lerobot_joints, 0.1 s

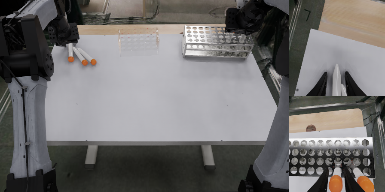R joints -9 124 106 -41 -5 -3, 540 -297 118, 53 1 -85, -7 -100 -6, 32. L joints 7 152 136 -51 -3 -7, 596 311 17, 39 10 -92, 25 -97 0, 35. Camera -60 9 559, 59 0 -81, 0 -100 0
{"right_j1.pos": -9.0, "right_j2.pos": 123.7, "right_j3.pos": 105.9, "right_j4.pos": -41.0, "right_j5.pos": -5.4, "right_j6.pos": -2.9, "right_grip.pos": 34, "left_j1.pos": 6.9, "left_j2.pos": 151.9, "left_j3.pos": 136.4, "left_j4.pos": -51.2, "left_j5.pos": -3.1, "left_j6.pos": -7.5, "left_grip.pos": 37}

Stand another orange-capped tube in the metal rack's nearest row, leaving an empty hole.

{"right_j1.pos": -9.0, "right_j2.pos": 123.8, "right_j3.pos": 106.2, "right_j4.pos": -41.6, "right_j5.pos": -5.1, "right_j6.pos": -2.0, "right_grip.pos": 35, "left_j1.pos": 6.6, "left_j2.pos": 151.9, "left_j3.pos": 135.1, "left_j4.pos": -50.4, "left_j5.pos": -2.9, "left_j6.pos": -7.2, "left_grip.pos": 0}
